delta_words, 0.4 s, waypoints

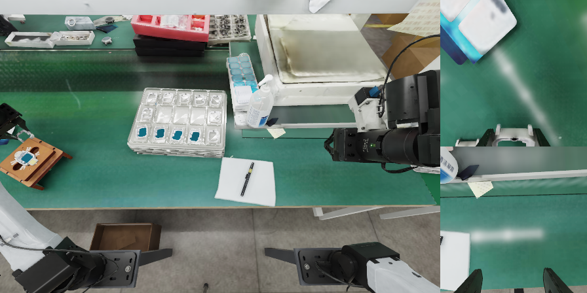R 291 381 205, 1 88 48, 100 0 -3, 58. L -673 521 325, -14 99 6, 52 2 85, 36. Camera 565, 0 88 47, 100 0 0

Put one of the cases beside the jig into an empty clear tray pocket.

R right 0 open 1 L right 144 up 95 away 46 tipaway 8 cw 19 tipleft 9 close 6
